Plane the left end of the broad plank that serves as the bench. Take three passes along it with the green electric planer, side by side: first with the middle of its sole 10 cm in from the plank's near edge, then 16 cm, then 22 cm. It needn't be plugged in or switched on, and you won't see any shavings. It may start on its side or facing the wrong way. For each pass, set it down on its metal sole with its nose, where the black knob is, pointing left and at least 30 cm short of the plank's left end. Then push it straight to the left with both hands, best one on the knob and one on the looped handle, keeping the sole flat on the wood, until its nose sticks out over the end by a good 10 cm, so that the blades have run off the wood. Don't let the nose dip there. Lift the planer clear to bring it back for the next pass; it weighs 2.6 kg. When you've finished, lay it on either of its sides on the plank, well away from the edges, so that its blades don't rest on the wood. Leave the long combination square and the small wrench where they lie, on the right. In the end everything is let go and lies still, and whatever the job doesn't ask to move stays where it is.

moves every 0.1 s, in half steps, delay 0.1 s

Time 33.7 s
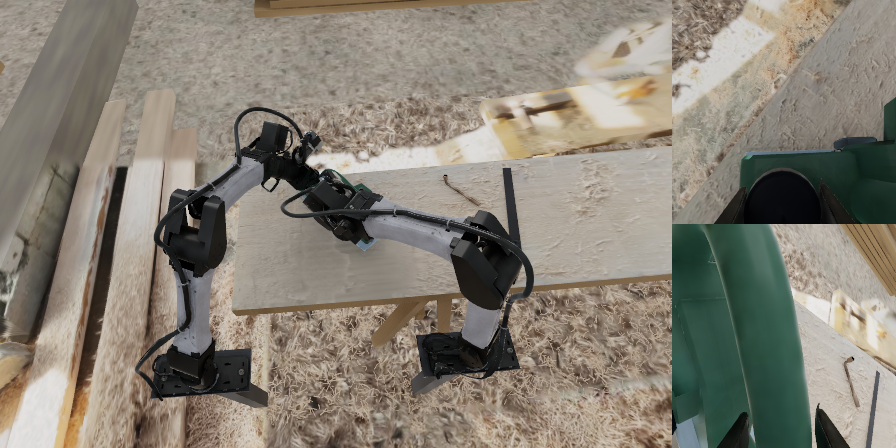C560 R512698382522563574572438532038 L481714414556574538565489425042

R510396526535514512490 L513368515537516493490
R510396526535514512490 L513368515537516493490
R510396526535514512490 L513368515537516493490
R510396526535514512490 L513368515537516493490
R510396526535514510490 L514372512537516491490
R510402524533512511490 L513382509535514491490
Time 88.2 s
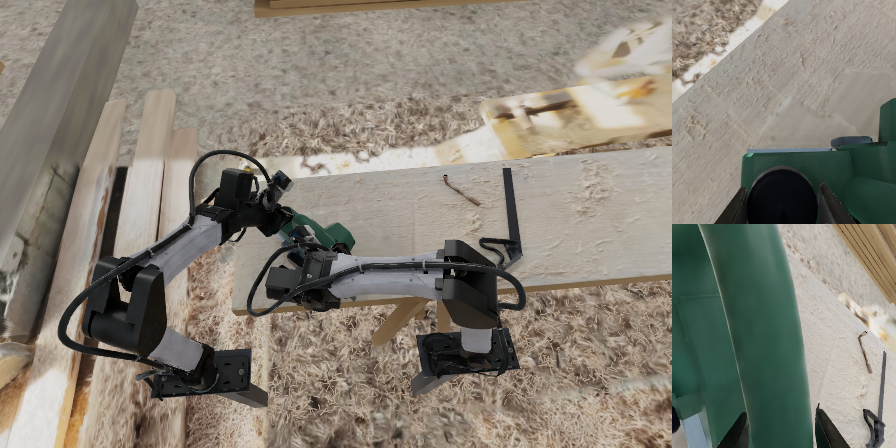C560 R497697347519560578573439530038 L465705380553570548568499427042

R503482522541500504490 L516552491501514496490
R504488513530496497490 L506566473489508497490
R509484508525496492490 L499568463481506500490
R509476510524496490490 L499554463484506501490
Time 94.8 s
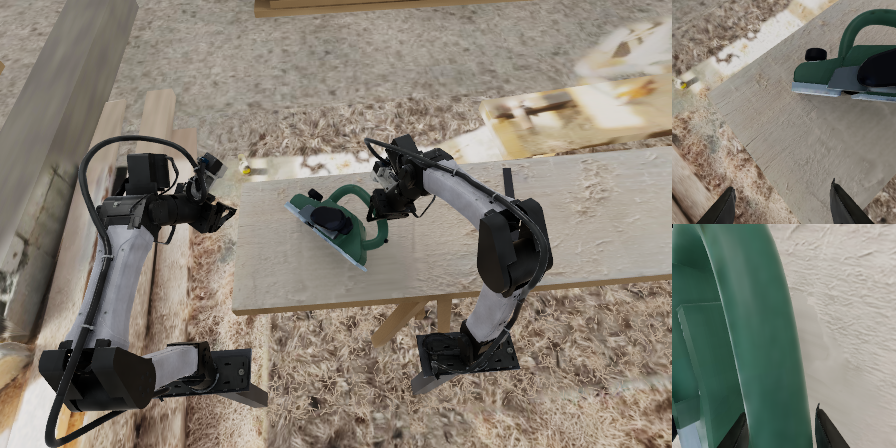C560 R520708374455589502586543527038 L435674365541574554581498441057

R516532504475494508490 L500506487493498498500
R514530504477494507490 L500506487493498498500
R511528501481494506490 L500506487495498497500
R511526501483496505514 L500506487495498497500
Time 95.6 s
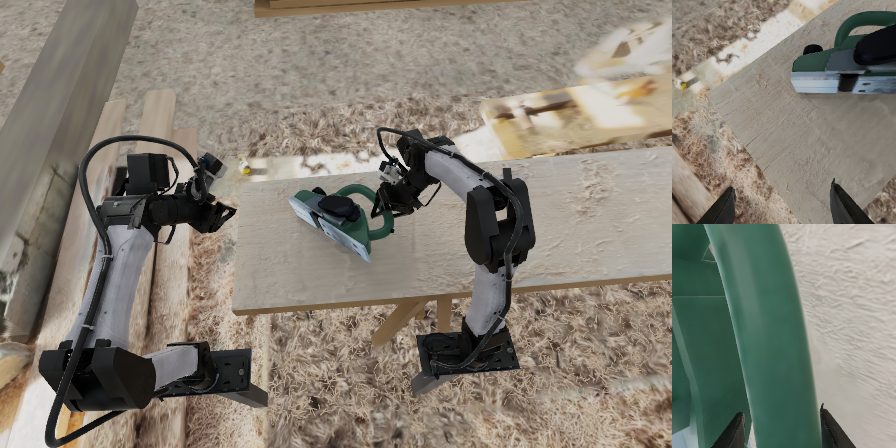C560 R524713378450586488584552518043 L435674365541574554581498441057

R498502492497494505500 L500506487493498498500
R495500491498494507500 L500506487493498498500
R495500489496494508500 L500506487495498497500
R496500489495494506500 L500506487495498497500
R496500489495494506500 L500506487493498498500
R495500491498494507500 L500506487493498498500
R495500491498494507500 L500506487493498498500
R496502489495494506500 L500506487495498497500
R496500489495494506500 L500506487495498497500
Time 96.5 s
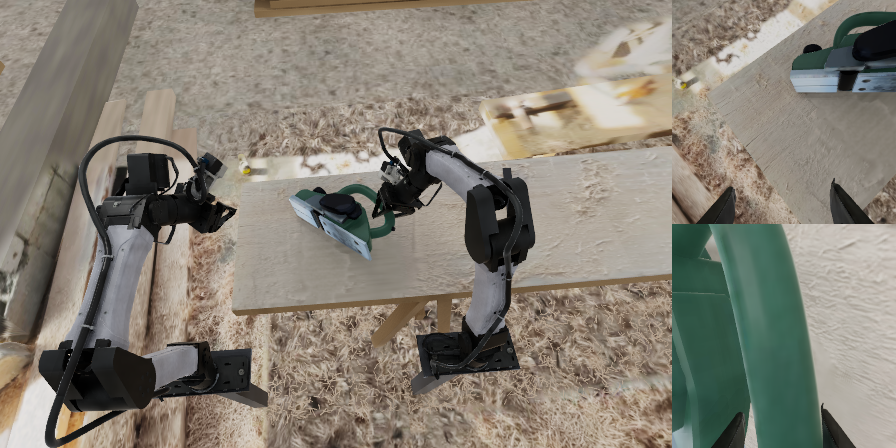C560 R524713378450586488584552518043 L435674365541574553581498441057

R495500489495494506500 L501506489
R495500491498494507500 L501506489
R495500491498494507500 L501506489
R496500489495494506500 L501506489
R496500489495494506500 L501506489495498497500
R495500489496494508500 L501506489495498497500
R495500491498494507500 L501508491
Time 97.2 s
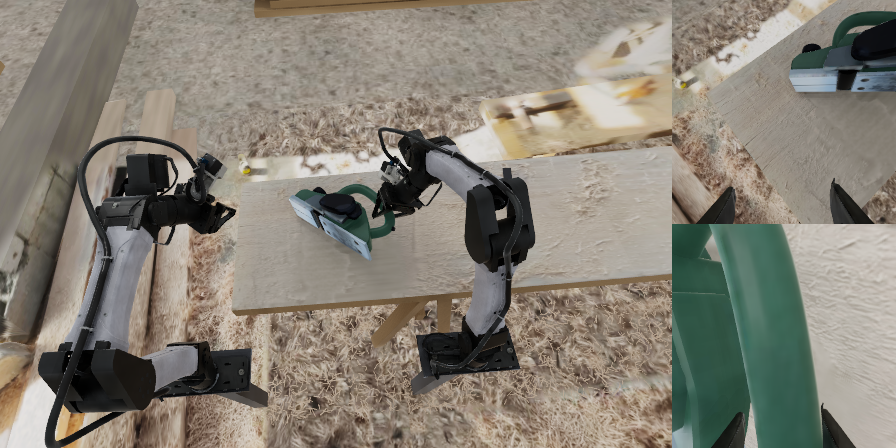C560 R524713378450586488584552518043 L435674364541574554581498441057

R495500489495494506500 L500508494
R496500489495494506500 L500508494
R495500491498494507500 L500508494
R495500491498494507500 L500508494
R496500489495494506500 L500508494
R496500489495494506500 L501506496
R495500489495494506500 L501506496
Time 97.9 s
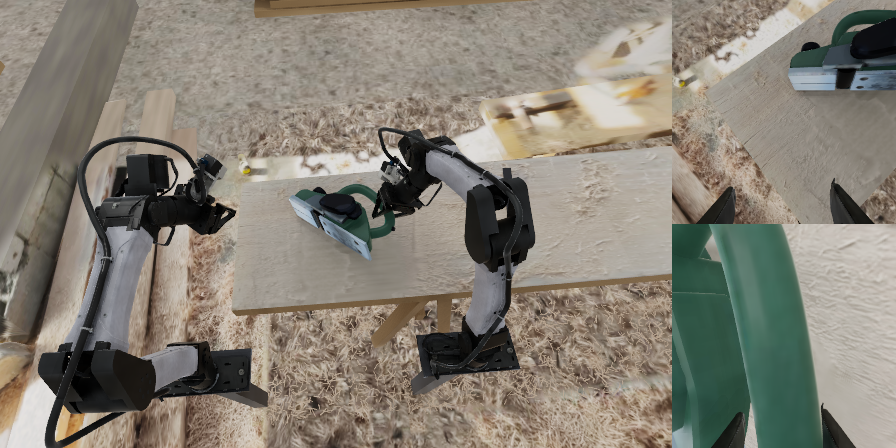C560 R524713378450586488584552518043 L435674364541574553581497441057

R495500491498494507500 L501506496
R495500491498494507500 L501506496
R495498489497494505500 L501506496
R494494487497494503500 L501506497
R496492487499494503506 L501508497
R495490489501494502506 L499508498
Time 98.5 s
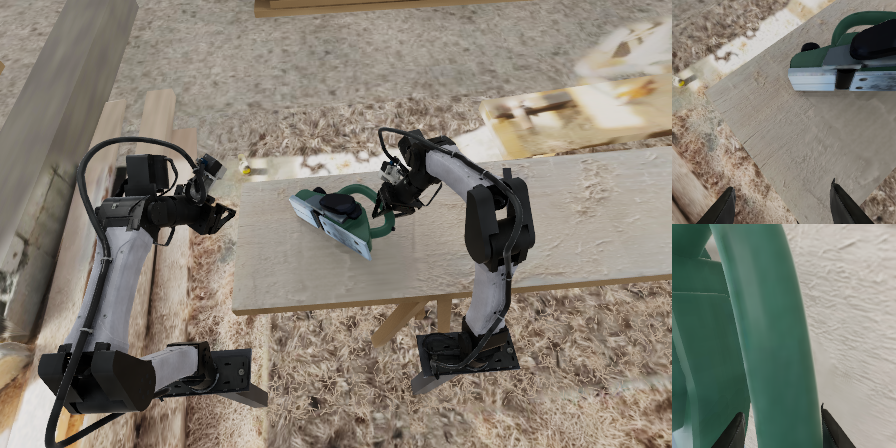C560 R524713378450586487584552518045 L435674364541574553581497441057

R496492487503494501507 L499508498
R496490487504494501500 L499508498
R498490486502494499506 L501508497
R500490487502494499505 L501508497
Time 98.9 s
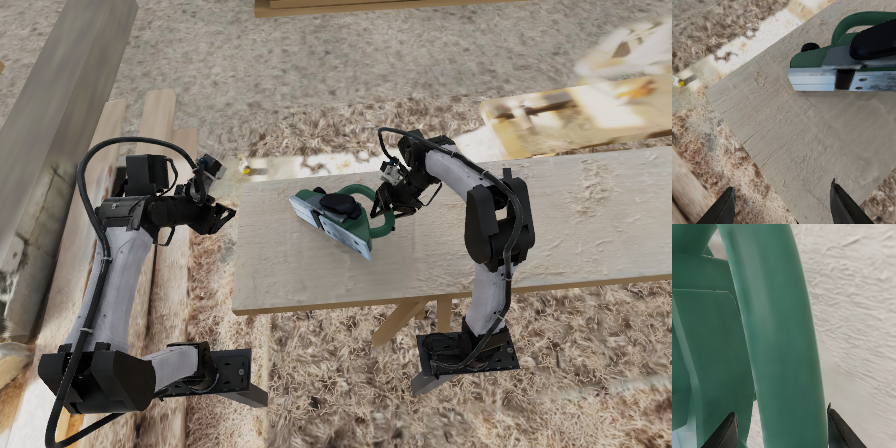C560 R524712378450585487583552518054 L435674364541574553581497441057

R501490489502494499508 L499508498
R503490491501494502506 L499508498
R505490494499494503512 L499508498
R505492496497494505510 L501508497
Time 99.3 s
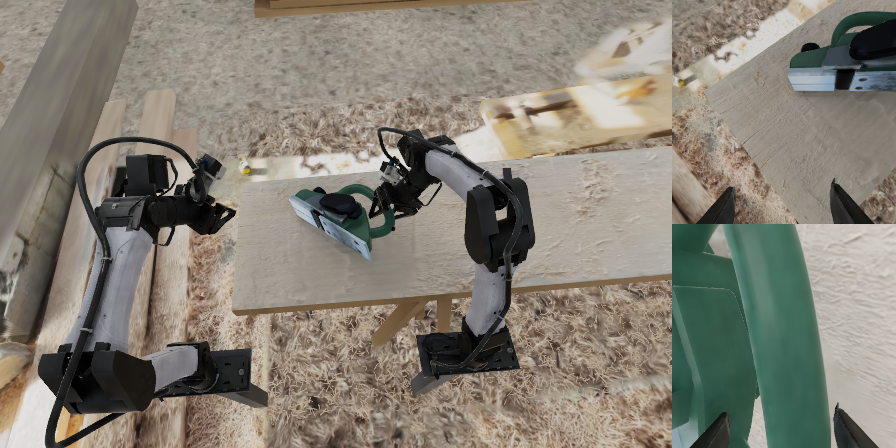C560 R524712377450585486583552518066 L435674364541574553581497441057

R508488500499494504505 L501508497
R511488496499494503500 L499506498
R523476499 L499504498
R534466502 L499504498
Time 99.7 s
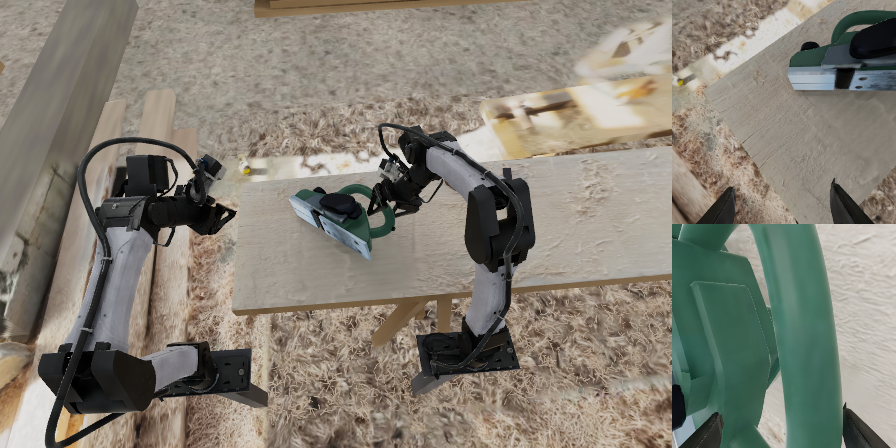C560 R524708377449585485583553518071 L435674363541574553581497442057

R548442500504498499500 L499504498
R559422494508498498500 L500504500
R563410474515500493500 L500504500
R563400462526502488500 L502504499
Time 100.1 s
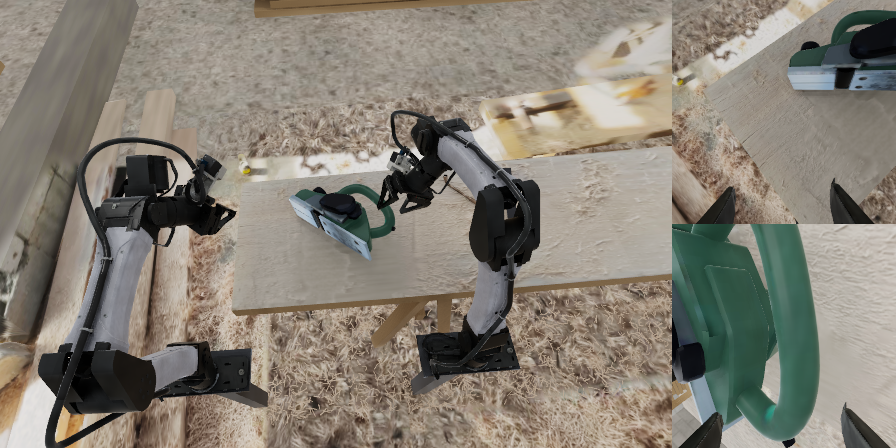C560 R532698376449585485584553515071 L435674363541574553581496442057

R554414452527502485500 L502504499
R549438447522502485500 L502504499
R538480459509502487500 L500504500
R528510470496502489500 L500504500
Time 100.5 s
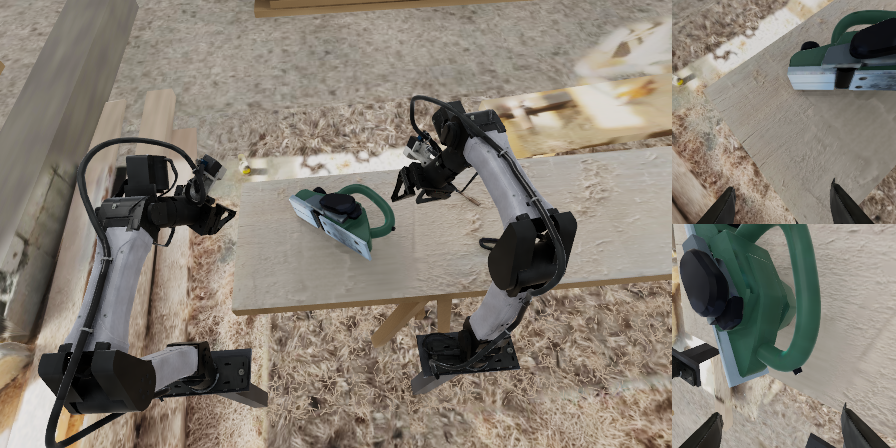C560 R537682371452588501586546523071 L435674363541574553581496442057

R521524481491502490500
R520524483489502491500
R517522482489500493500
R516522485492500494500
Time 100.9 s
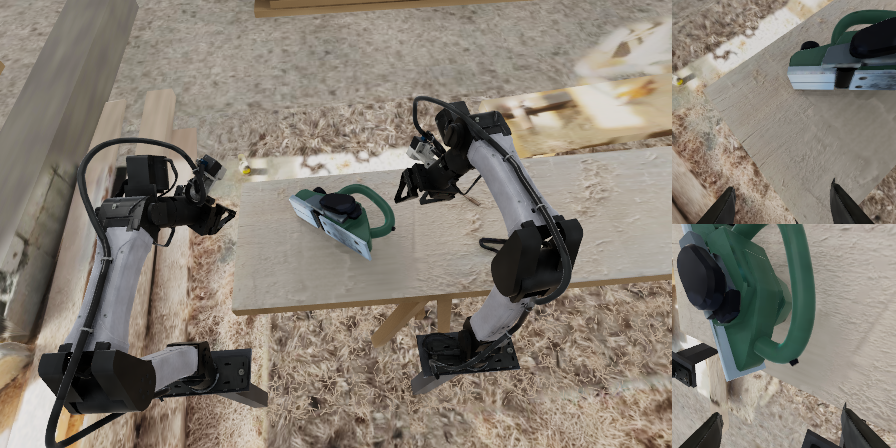C560 R538682370454589500587545522071 L435674363541574553581496442057

R515522487492500494500
R517522486492500494500
R517522486492500494500
R515522487492500494500
R515522487492500494500
R515522487492500494500
R515522487492500494500
R515522487492500494500
R513518488492500496500
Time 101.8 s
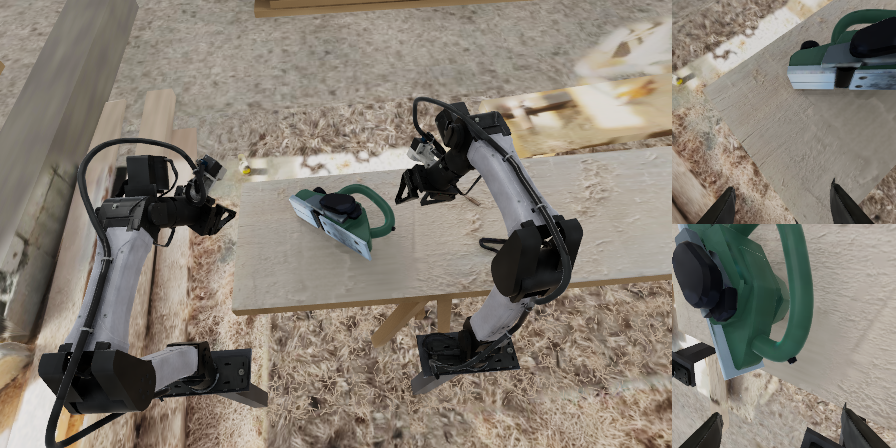C560 R539684369455589499587544521071 L435675363541574553581496442057

R510512491
R505506496
R503504497
R503504495
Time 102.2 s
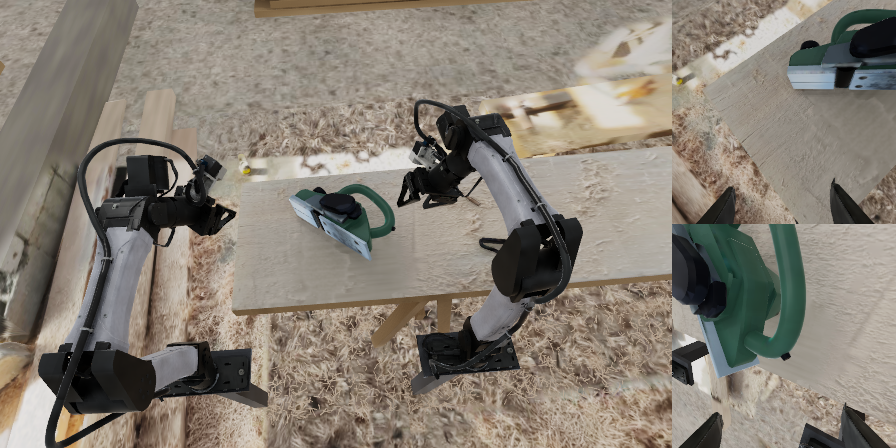C560 R539685369456590498588544520071 L435675363541574552581496442057

R501504497
R501504496
R501504497
R501504497
R501504497
R501504497
R501504497
R501504497
R501502497
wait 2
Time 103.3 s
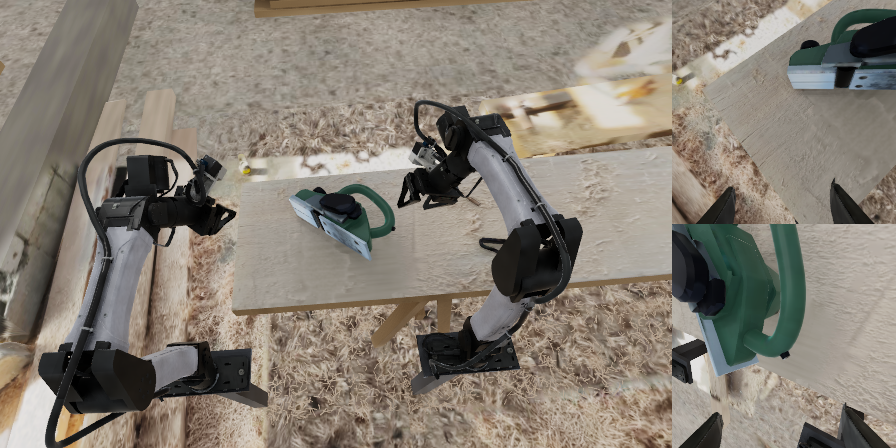C560 R540685368456590497588544520071 L435675363541574552581496442057

hold
hold
hold
hold
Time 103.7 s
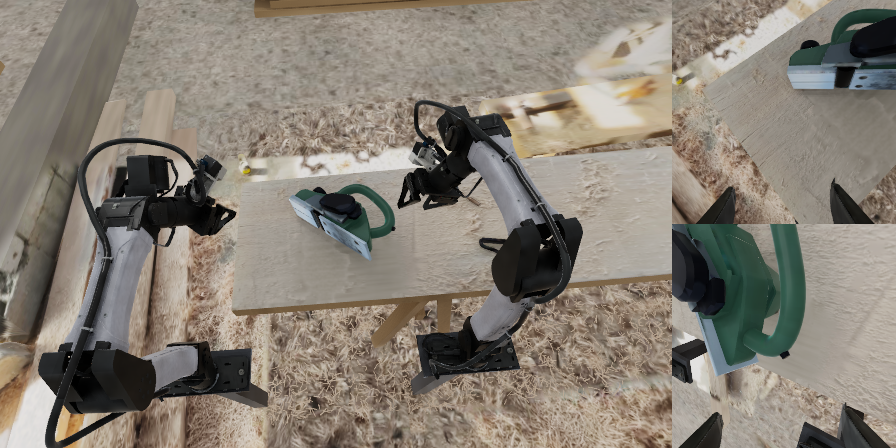C560 R540685368456590497588544520071 L435675363541574552581496442057

hold
hold
hold
hold
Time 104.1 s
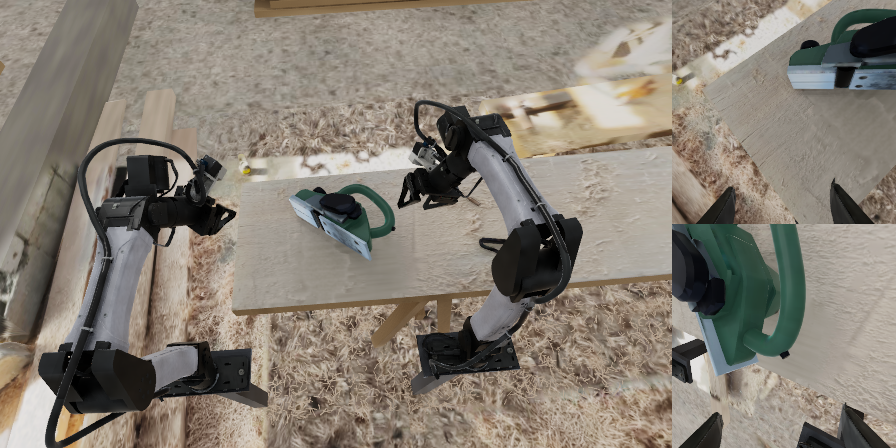C560 R540685368456590497588544520071 L435675363541574552581496442057

done
